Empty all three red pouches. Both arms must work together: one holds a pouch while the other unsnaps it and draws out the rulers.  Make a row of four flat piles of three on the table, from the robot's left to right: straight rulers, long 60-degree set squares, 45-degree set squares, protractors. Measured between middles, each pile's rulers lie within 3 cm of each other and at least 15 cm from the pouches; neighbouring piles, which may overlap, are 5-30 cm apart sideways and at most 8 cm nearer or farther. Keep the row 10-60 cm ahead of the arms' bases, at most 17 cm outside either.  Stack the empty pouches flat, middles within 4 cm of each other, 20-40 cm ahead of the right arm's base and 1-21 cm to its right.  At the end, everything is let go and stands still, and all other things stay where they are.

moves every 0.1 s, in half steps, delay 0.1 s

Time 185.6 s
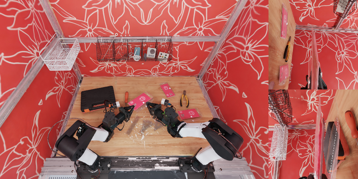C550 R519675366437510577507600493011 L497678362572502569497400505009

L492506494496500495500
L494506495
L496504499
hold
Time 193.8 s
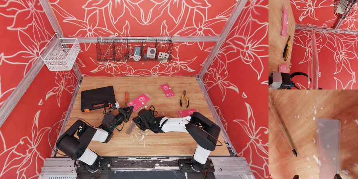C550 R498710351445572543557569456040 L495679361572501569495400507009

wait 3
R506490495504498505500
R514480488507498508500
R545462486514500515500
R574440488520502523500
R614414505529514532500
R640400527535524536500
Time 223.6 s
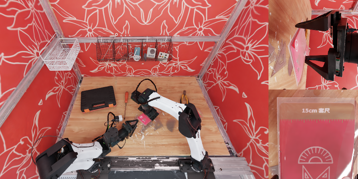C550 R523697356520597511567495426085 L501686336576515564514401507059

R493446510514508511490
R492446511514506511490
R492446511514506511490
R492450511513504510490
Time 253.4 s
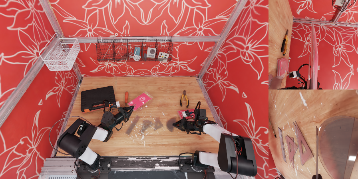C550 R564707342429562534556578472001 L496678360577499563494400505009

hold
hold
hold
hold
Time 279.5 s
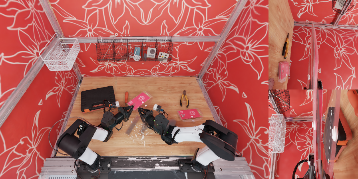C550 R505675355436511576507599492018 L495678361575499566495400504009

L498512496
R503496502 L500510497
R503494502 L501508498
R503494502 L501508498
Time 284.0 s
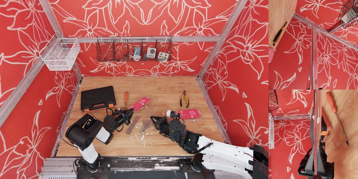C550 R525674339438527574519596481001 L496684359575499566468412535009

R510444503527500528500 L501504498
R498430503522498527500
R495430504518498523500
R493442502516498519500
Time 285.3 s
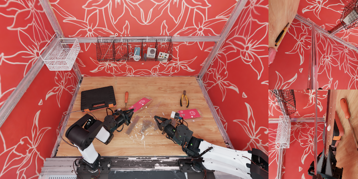C550 R529670339437510577507599493001 L496685359575501566469412536009

R499496502
hold
R500504500
R500506500
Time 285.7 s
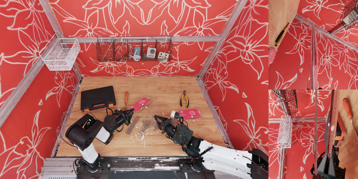C550 R529669339437509577507600493001 L496685359575501566469412536009

R500504500
hold
hold
hold
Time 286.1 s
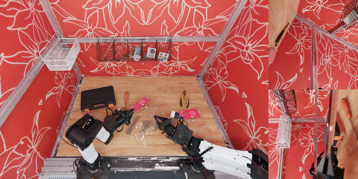C550 R529670339437510577507599493001 L496685359575501566469412536009

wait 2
R496510492514490478500
R492520487528480456500
R498530483544472431500
R505538484557468415500
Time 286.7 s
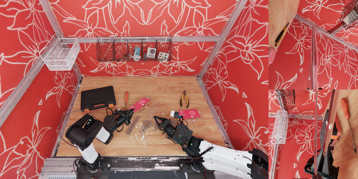C550 R528671338434512574522597504001 L496685359575500566469412536009

R512542484568464403500
R513546482575462394500
R510546483582458391500
R509542482585456391500
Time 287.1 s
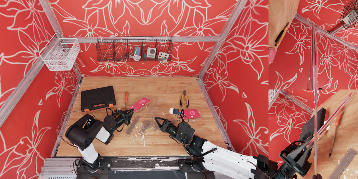C550 R530674337430519569559570540001 L496684359575500566469412536009

R507538488589454392500
R503534492592452394500
R497530500594448398500
R494530505597446401500
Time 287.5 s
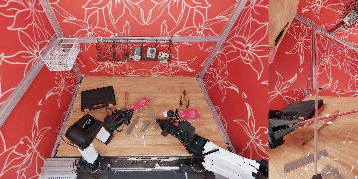C550 R532679336428527564568510572001 L496684359575500566469412536009

R492536511596442402500
R491544516595440404500
R489546524594436405500
R488546529594434408500
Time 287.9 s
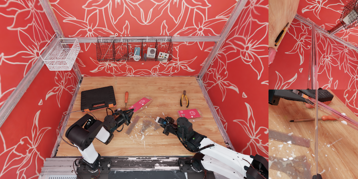C550 R532689340429540558536450579001 L496684359575500566469412536009

R486540535593432413500
R486538539591434416500
R482528541581440429500
R479522542573448440500
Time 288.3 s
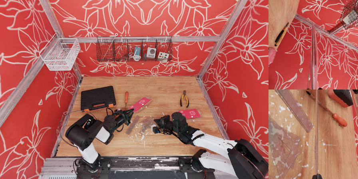C550 R531697346432550553483418555001 L496684359575500566469412536009

R483526530551462458500
R487536518535474474500
R498546503516484485500
R504550495504492491500
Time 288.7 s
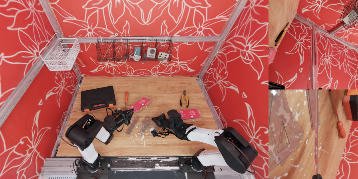C550 R529703350433553552459415533001 L496684359575500566469412536009

R506538489499496494500
R507528488
R506520489
R506520489
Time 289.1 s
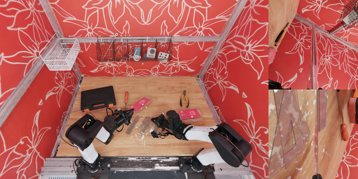C550 R529705351433553552457415531001 L496684359575500566469412536009

R507520488
R507520488
R505512494
R502506497
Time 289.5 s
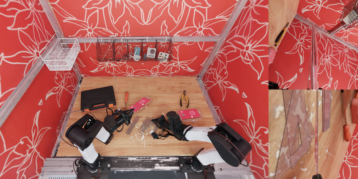C550 R530707349434554551456416532001 L496684359575500566469412536009

hold
hold
hold
R500500500499500502522
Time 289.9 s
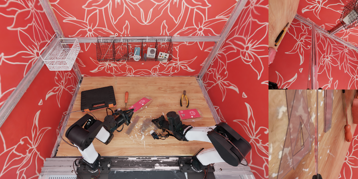C550 R530707349433554551456416532001 L496684359575500566469412536009

R498500499499500502522
R500500500500500500514
hold
hold
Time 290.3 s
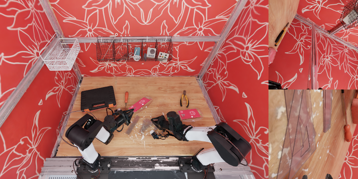C550 R530707349433554551457416532022 L496684359575500566469412536009

hold
R499506494498498499500
R500510490497496498500
R513510480486502502500
R524508471477510508500
R533488472461528526500
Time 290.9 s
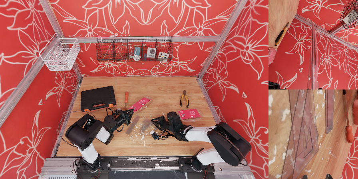C550 R531709347433556549458417537022 L496684359575500566469412536009

R532464481450546543500
R516446495433562562500
R503440502421572576500
R495440506410576583500
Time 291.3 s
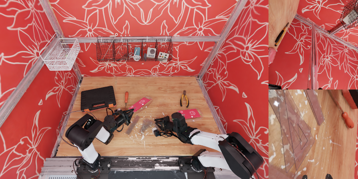C550 R534701346432551553492423564022 L496684359575500566469412536009

R490430513408580589500
R484416518409580591500 L500504500501502506500
R483410520411580595500 L501508498503502510500
R486412519408578599500 L501508498513502520500
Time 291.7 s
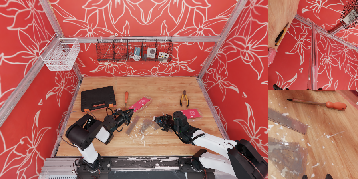C550 R532691347432545558546465582022 L496685359575501566470412535009

R487416518409576601500 L501504498521502526500
R488416519409572604500 L501490498534504535500
R488414519411570608500 L498476499544504541500
R492414521413570609500 L499466502552504544500
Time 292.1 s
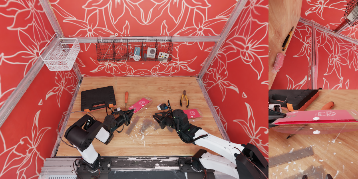C550 R529682349432540562573529561022 L496685359575503566483404524009

R493414520414568611500 L498466503555504546500
R494418518417566610500 L497466508554504545500
R497424518421564608500 L497458510554502541500
R495424514431556598500 L499454512544502531500
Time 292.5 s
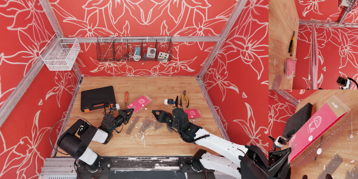C550 R527673350434534567556581514022 L495680358576502565504400499009

R493422512441548588500 L501456508536502522500
R494426508460536567500 L500468507523500512500
R497434508476526549500 L500478507514500508500
R501450506488518529500 L500484507509500504500
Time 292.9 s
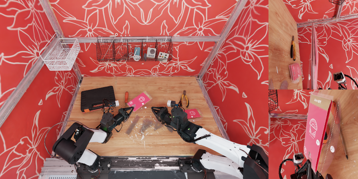C550 R526667351436529571524595483022 L496677358576501565513402486009

R504460505498512516500 L500482507506500502500
R502464504503508510500 L500480507507500500500
R502464504505506506500 L500478507506500499500
R502464504506506505500 L501480506
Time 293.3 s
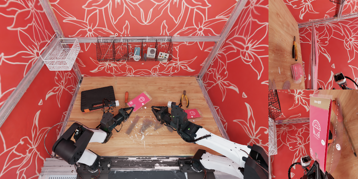C550 R526667352437529572519596477022 L495677359576501565514402486009

R502464504508504503500 L502486504
R502466504508504503500 L502496501
R503478502506502502500
R502494501
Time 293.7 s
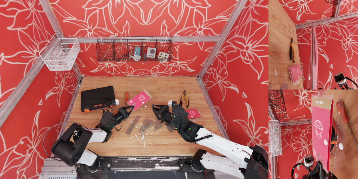C550 R526662352438525574516597480022 L496675359576499565513402483009

R500502500
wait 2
R486472512516502512500
R473444522531504526500
R447482530530502523500
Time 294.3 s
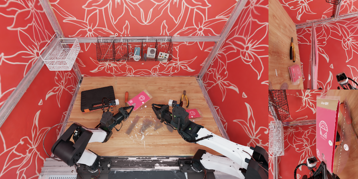C550 R524659353437520576512598484022 L496675359576500565513402484009

R430534533522500517500
R436570525512498507500
R452568517508500503500
R478516509511500508500
